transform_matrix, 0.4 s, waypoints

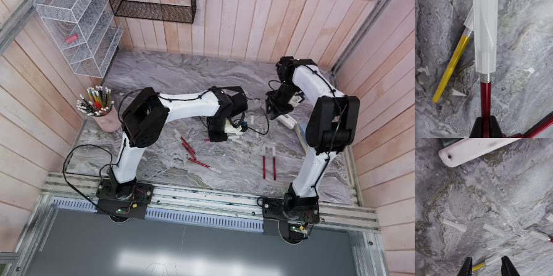R 346 -219 101, -7 13 -99, -88 -47 0, 24. L 235 -7 56, 1 1 -100, -97 -23 -1, 7. Camera -192 -1 850, 47 3 -88, 11 -99 2
right matrix: 0.463 -0.883 -0.071 0.346 -0.874 -0.469 0.126 -0.219 -0.145 0.004 -0.989 0.101; gripper: 0.024
left matrix: 0.234 -0.972 0.008 0.235 -0.972 -0.234 0.005 -0.007 -0.003 -0.009 -1.000 0.056; gripper: 0.007

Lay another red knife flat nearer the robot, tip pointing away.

right gripper: 0.025
left matrix: 0.722 -0.692 0.006 0.196 -0.692 -0.722 0.020 -0.031 -0.009 -0.019 -1.000 0.057; gripper: 0.000
